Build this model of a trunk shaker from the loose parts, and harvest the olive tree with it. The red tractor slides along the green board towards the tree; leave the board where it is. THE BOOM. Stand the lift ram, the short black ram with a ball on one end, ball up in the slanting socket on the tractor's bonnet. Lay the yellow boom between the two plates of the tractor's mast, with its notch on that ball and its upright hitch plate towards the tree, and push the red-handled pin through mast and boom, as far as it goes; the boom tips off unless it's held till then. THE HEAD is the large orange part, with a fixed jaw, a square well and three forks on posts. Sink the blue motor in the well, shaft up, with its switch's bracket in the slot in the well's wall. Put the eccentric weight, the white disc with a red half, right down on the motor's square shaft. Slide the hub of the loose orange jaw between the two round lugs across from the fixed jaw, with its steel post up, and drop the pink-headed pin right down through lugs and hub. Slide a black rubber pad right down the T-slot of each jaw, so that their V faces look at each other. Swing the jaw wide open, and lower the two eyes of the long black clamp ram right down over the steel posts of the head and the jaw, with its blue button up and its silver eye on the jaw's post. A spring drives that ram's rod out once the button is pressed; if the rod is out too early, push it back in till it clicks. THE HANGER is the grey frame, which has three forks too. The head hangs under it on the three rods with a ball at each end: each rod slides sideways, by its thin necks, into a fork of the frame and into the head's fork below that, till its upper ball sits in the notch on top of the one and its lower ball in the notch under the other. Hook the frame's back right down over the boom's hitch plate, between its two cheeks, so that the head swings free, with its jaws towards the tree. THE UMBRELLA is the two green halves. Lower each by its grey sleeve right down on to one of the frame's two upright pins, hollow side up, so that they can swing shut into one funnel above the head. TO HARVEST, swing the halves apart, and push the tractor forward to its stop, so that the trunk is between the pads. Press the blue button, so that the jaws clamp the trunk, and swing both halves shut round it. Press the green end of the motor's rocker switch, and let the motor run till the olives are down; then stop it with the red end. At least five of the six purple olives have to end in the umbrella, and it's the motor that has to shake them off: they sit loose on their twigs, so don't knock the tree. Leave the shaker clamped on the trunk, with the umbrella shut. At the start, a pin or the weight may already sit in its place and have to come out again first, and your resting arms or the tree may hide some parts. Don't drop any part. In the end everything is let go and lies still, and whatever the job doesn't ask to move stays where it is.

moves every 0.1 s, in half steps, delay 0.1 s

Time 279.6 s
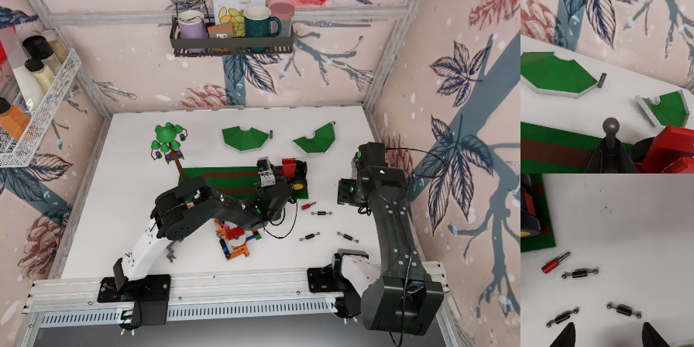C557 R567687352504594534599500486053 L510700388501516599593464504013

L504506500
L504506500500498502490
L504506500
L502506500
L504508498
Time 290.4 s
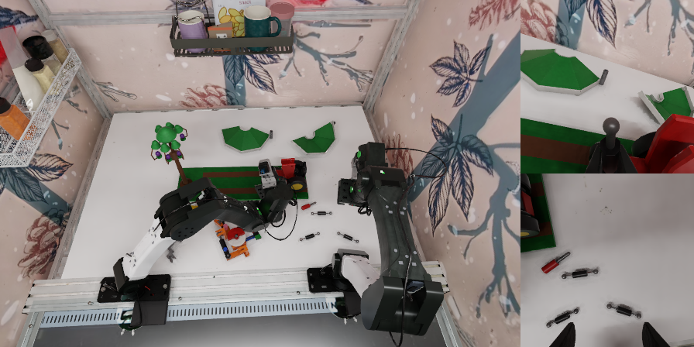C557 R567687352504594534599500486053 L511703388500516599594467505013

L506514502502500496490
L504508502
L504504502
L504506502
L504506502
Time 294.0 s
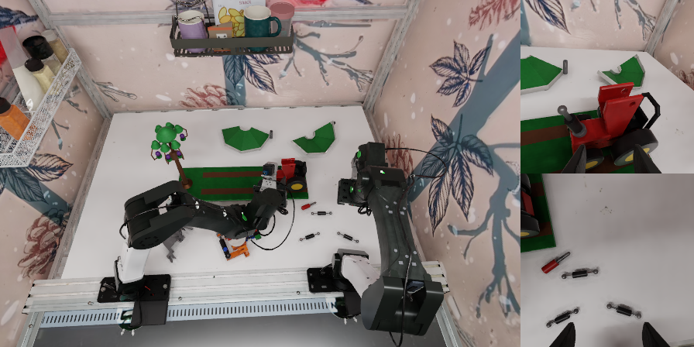C557 R567687352504594534599500486053 L518693372541527587591482462039

L579546441488598546500
L581558434488600546500
L583564436490590536500
L579574441493580530500
L558582453495560524500
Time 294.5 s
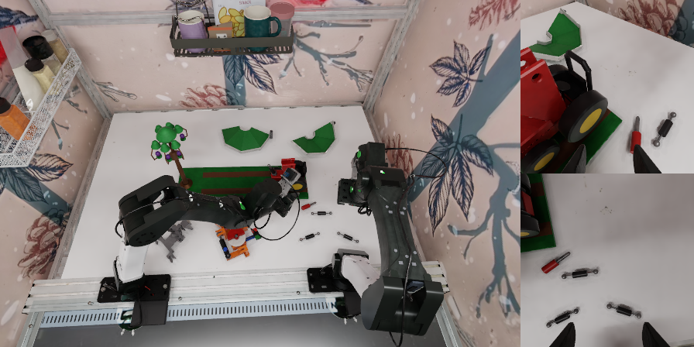C557 R567687352504594534599500486053 L530702363569547555563497423039

L540578462495546518500
L527538477498530508500
L523506489502520500500
L520488499504512496500
L518486503504508494500
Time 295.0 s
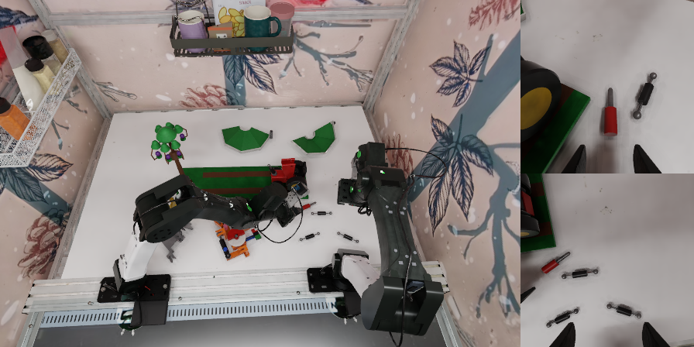C557 R567687352504594534599500486053 L533714358572557541550499413039

L516486505502506494500
L516488505502506494500
L512490505502506496500
L506498502
L504500502
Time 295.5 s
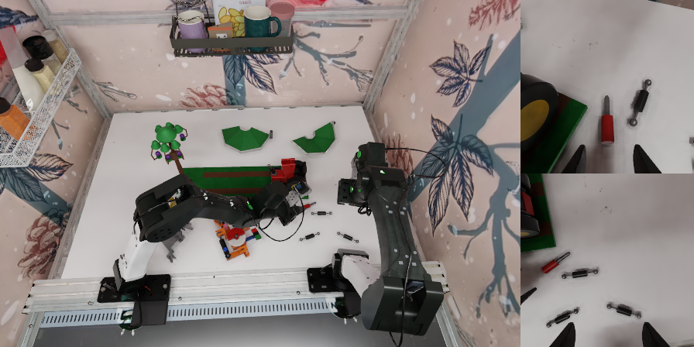C557 R567687352504594534599500486053 L535712358574555539547499412039

hold
hold
L502496500
L500496502
hold
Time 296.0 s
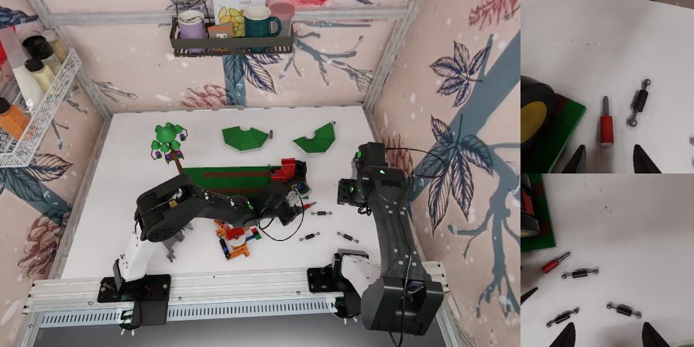C557 R567687352504594534599500486053 L535712358574555539547499411039

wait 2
L504514504500496502500
L508528506498492502500
L508528506498492502500
L506532504498492504500
L508526504498494502500
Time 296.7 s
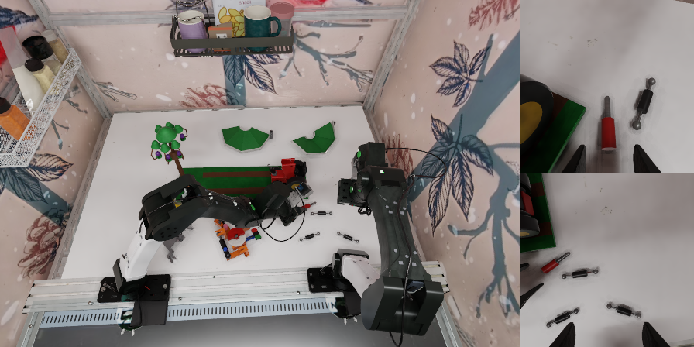C557 R567687352504594534599500486053 L536717359573556539547500412039

L512520507
L508516504
L506516502
L508514502
L510514504498496500500
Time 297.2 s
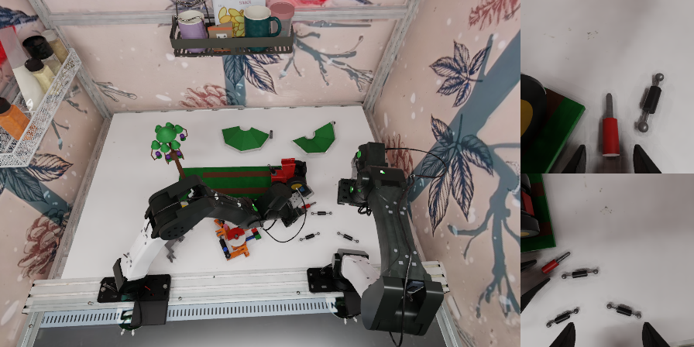C557 R567687352504594534599500486053 L537720360573556539548500412039

L510518502
L508520502498496502500
L504516498
L502510498
L500506498
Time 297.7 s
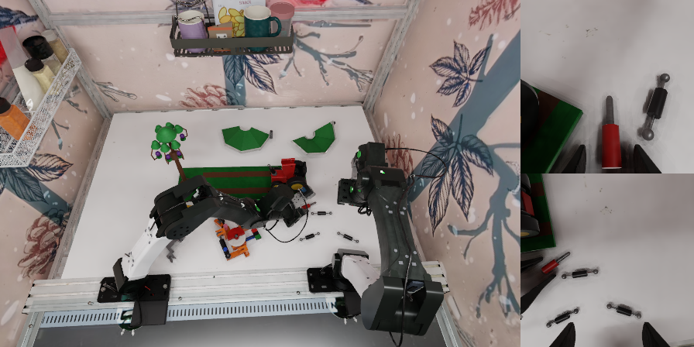C557 R567687352504594534599500486053 L539722361573557539548500412039

L500504498
L500504498
L500504498
L500504500
L498506500
L498506498
L498506496
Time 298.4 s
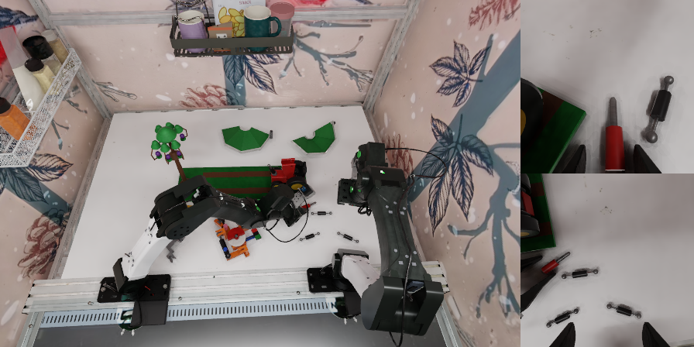C557 R567687352504594534599500486053 L539722362572556541550500413039

L500504496
L500504496
L500504496
L500504496
L500502496
hold
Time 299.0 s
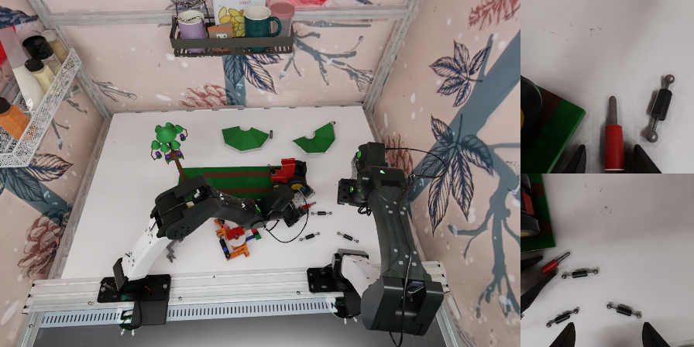C557 R567687352504594534599500486053 L539722361572557541550500413039

hold
L494492496
L490482492
L484474489
L481466487500500498500
L477456485
L479446487
L482438489502500494500
L484436491504500492500
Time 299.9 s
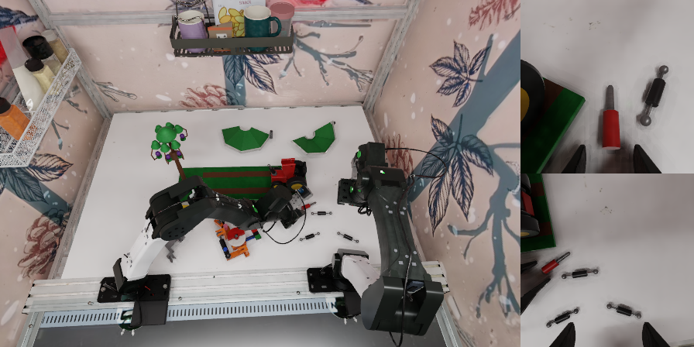C557 R567687352504594534599500486053 L536720359571558540550499413039

L488448491504500492500
L490462496502500494500
L494470498
L494470500
L494470500
L494470500
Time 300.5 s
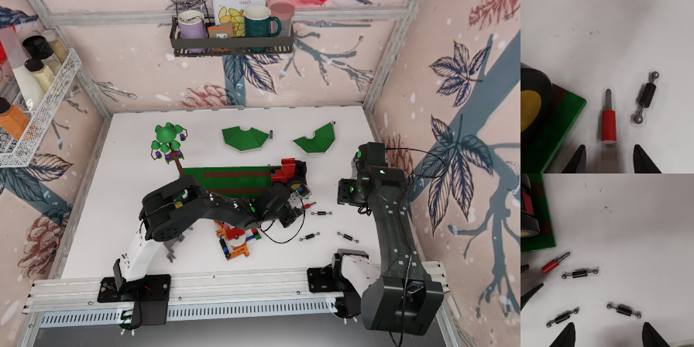C557 R567687352504594534599500486053 L535717358571557540549499413039

L496472500
L498480500
L498492500
hold
hold
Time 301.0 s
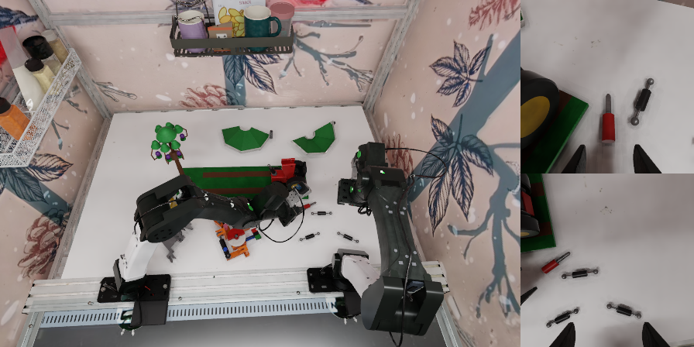C557 R567687352504594534599500486053 L534713358573555541550499413039

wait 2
L506506504
L510512506
L514520507
L518526509
L520534511500500502500
L522540511
L518532509
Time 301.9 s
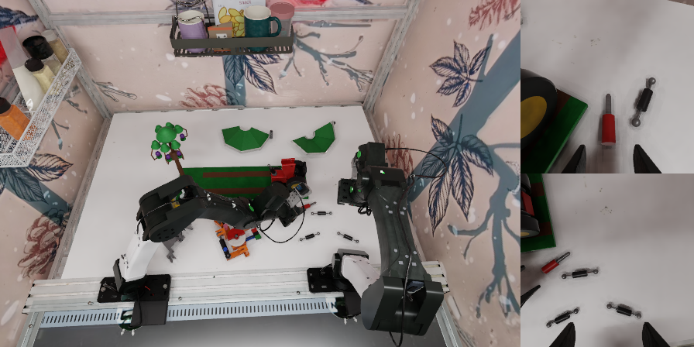C557 R567687352504594534599500486053 L535715359573555541550499413039

L518532509
L518530511
L520530511500500502500
L518532511
L518532509
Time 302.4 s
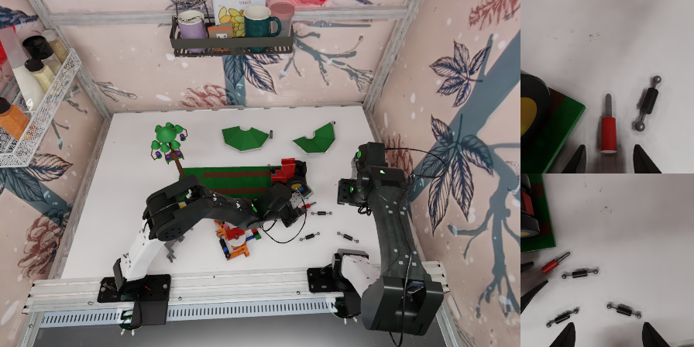C557 R567687352504594534599500486053 L537718360572556541550499413039

L516536509
L512534509
L510528506
L510522506
L510518504
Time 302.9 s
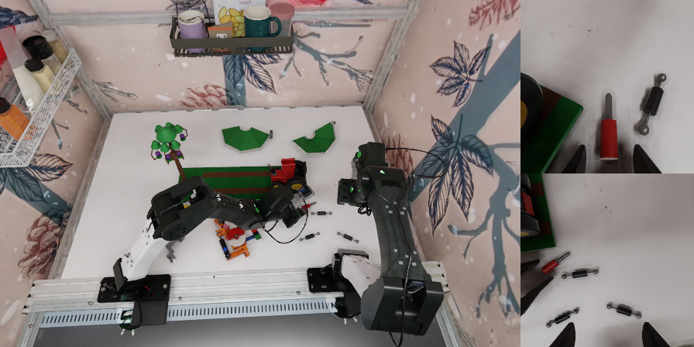C557 R567687352504594534599500486053 L538720360572557540550499413039

L510518506
L506516504
L504512502
hold
hold
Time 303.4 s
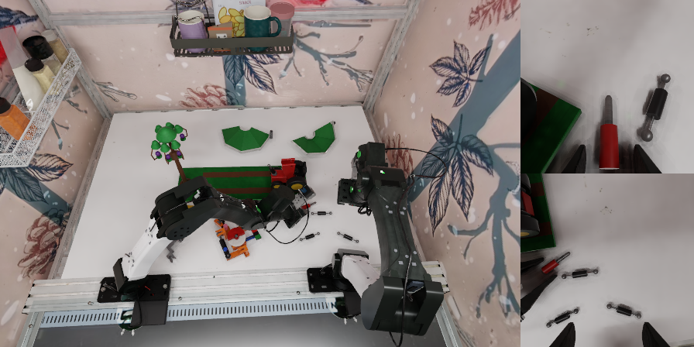C557 R567687352504594534599500486053 L539722361572556540550499413039

hold
L498504500
L498504500
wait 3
L498504500
hold
L498502500498498502468
L498502498498498502468
L498504498498500502485
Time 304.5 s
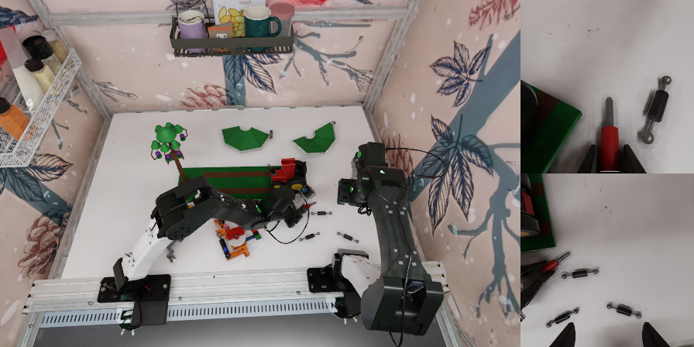C557 R567687352504594534599500486053 L539722361572556541550499413013

L498504498498500502495
L498504498498500502495
L498504498498500502495
L496504498
L498504498
L498504498
L498504498
L490476496
L484448493498498502490
L439428473494492506490
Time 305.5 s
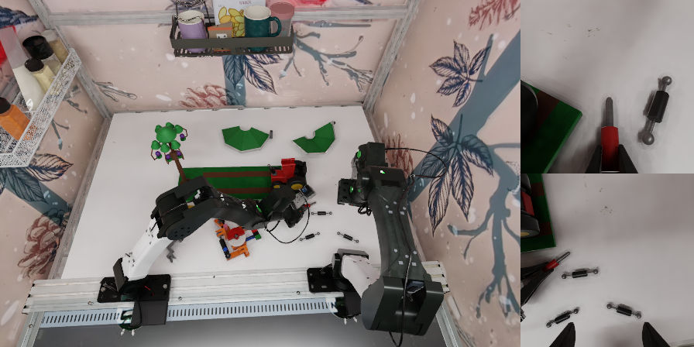C557 R567687352504594534599500486053 L539722361571558540550499413013

L396408457492486506490
L366392446490480504490
L366384448492478500490
R474496491504486502500 L366394448490476500490
R449494482508472504500 L360414444488474503490
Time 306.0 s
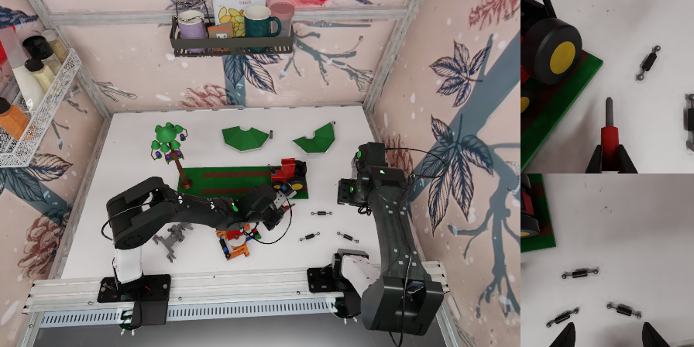C557 R567687352504594534599501487053 L515706351563565542559496419013

R401490472514446509500 L352430441486472507490
R366490462516428511500 L347440439483470511490
R341496467517418513495 L341448441481468513490
R337500475517420515495 L337458441479468515490
R338506493519426517495 L329470440477466519490
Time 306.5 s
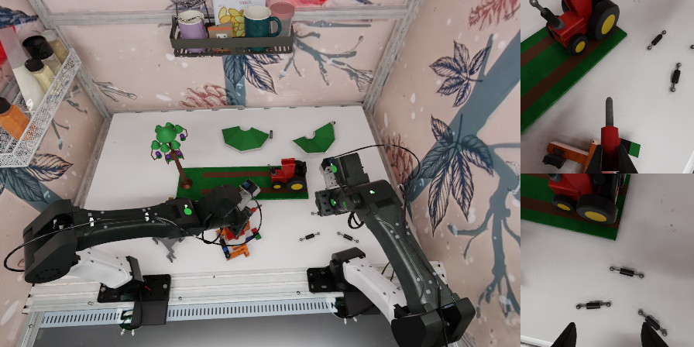C557 R541684346479588542593504538049 L487690340553572546572491431013

R335506509521430519500 L323480440473464523490
R331510524521434523500 L314492442471460527490
R322510530523432525500 L310498445469458527490
R318512536525432527500 L308500455469454529490
R312512536527430529500 L310498459469452527490
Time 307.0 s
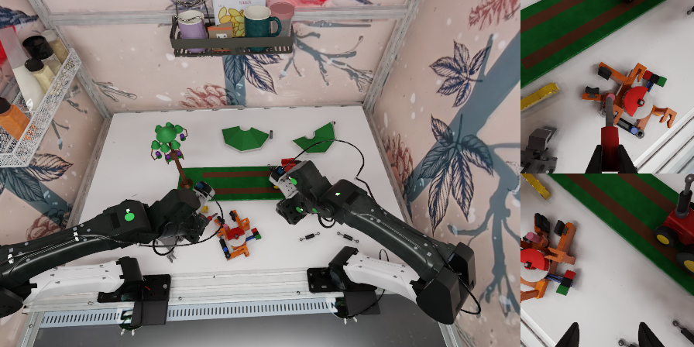C557 R510690347456584532566506575047 L455685330533584543587491452013

R312516536527434531494 L313508470467454527490
R312514536527436531494 L319522476465456524490
R310512537525440533495 L350532491467468521490
R308506541524442535500 L390536503471486517490
R308506543524448537500 L439532513480504509490
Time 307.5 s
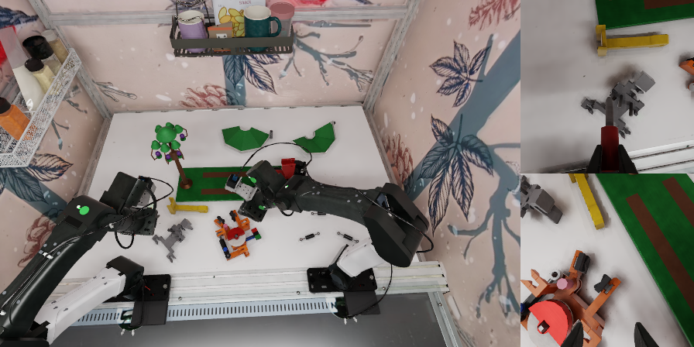C557 R479703353440579517534506594040 L419688330502595532600499495013

R314516538522450535500 L465528520488512505490
R336518531519458531500 L489516516498516502490
R359516524517464527500 L499506512506514498490
R391506515513472523500 L504502506506512498490
R414500508511478519500 L504502504508508498490
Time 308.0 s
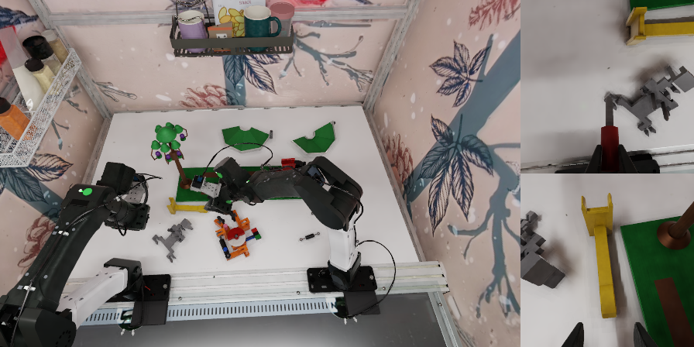C557 R451712360429570508513502599040 L414692332500597523600502492014

R444494499507484514500 L504502504506506498490
R462492494506488510500 L504502504506506498490
R474492493504490508500 L504500502506504498490
R478494493502492508500
R478496493502492506500
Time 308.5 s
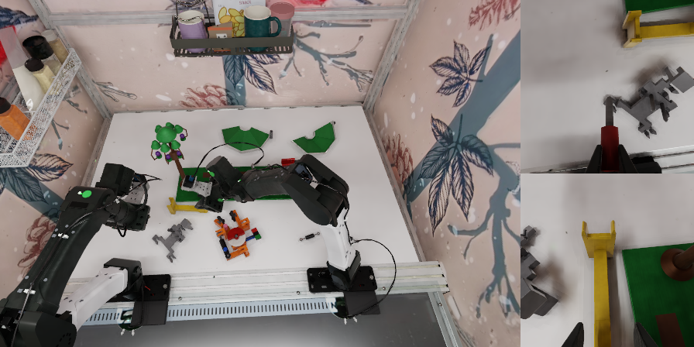C557 R446711361426567507508499600040 L415692333501597526599501490014

R480496493502492506500
R484498493502494504500
R490496496
R494498498
hold
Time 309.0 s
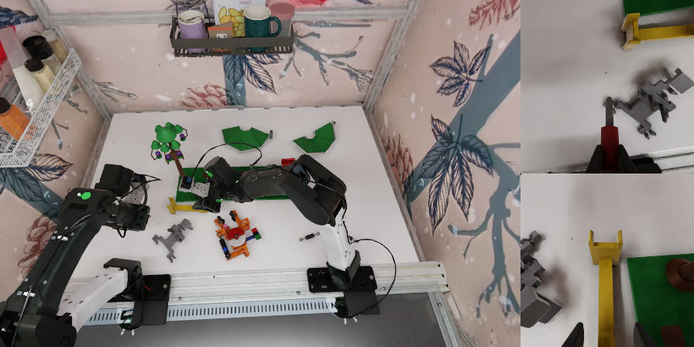C557 R444711360425566505505499600040 L415692333502596527599501490014

hold
hold
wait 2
R496514498496500498500
R490528498494500496500
R490528498
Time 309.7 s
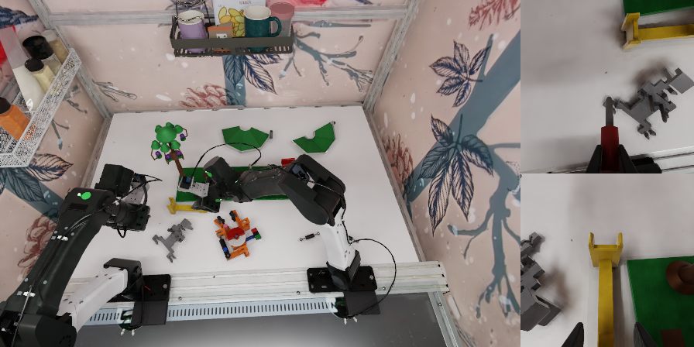C557 R443712360425566504505499600040 L415692333502596527599501490013

R492528498
R492522498
R488520501498502498500
R490514502
R492510502
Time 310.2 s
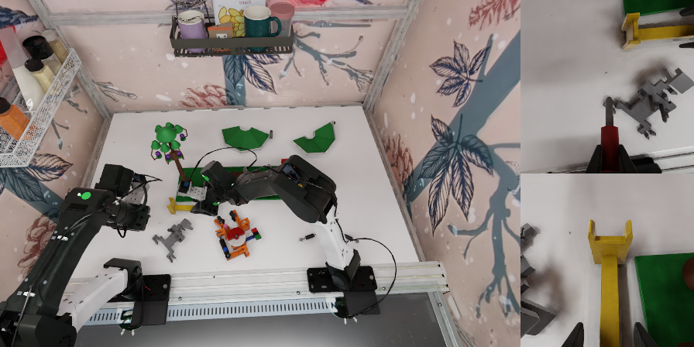C557 R441718359426568502504500600040 L415692333502596527599501490013

R496512504496502498500
R496516506
R496520504
R498520502
R500512502
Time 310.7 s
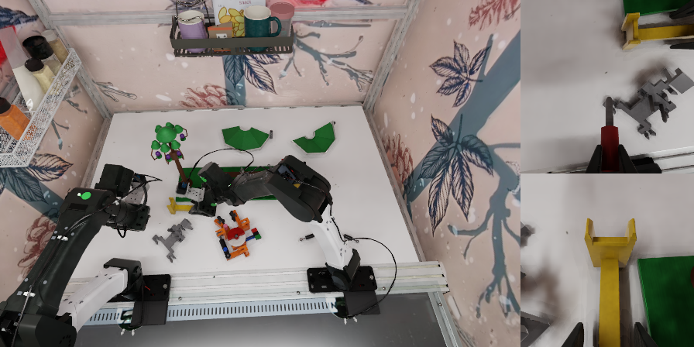C557 R440721359427568502503501600040 L415692333502596527599501490013

R498504502
hold
hold
hold
hold
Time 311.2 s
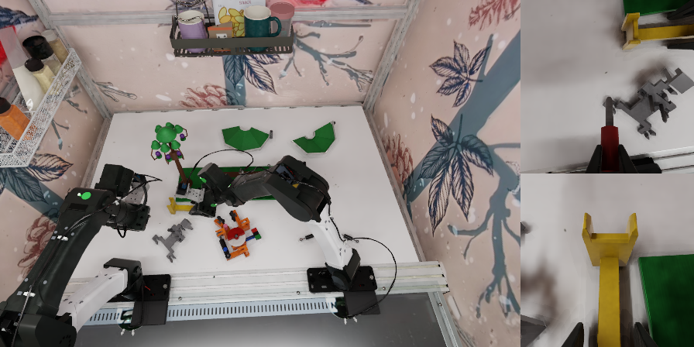C557 R439722360427568502503501600040 L415692333502596527599501490013

hold
R502502500498502498468
R502500500498502498468
R502502500500500498484
R502502500500500498493
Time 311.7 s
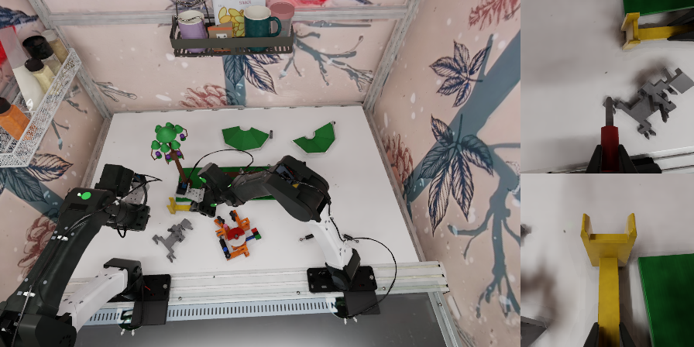C557 R439722360427568502504502600016 L415692333502596527599501490013

R502502500500500498493
R502502500500500498493
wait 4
R512484499
R524466497
R546446496
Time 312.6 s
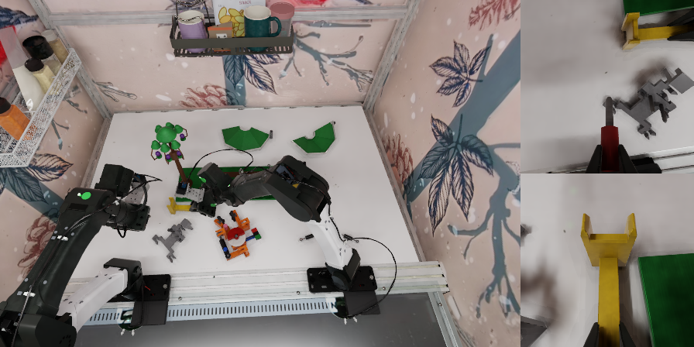C557 R440721359427569501504503600016 L415692333502596527599501490013

R566428495
R578394492
R583372490504500506490
R591360478506498506490
R602362467506496504490
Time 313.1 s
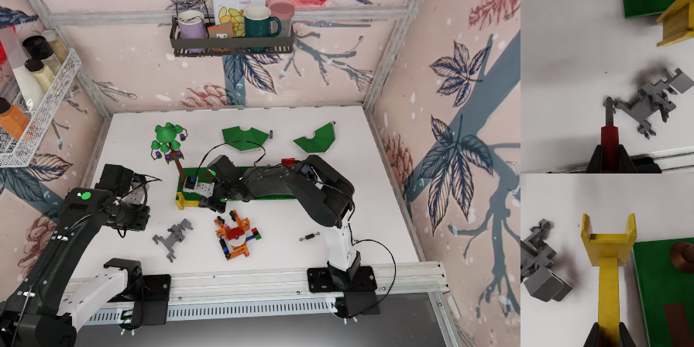C557 R452704357428569503506501600016 L415692333502596527599501490013

R620382459504494502490
R636402456502496500490
R650430455502496498490
R658448451502494496490
R662474453502492498490
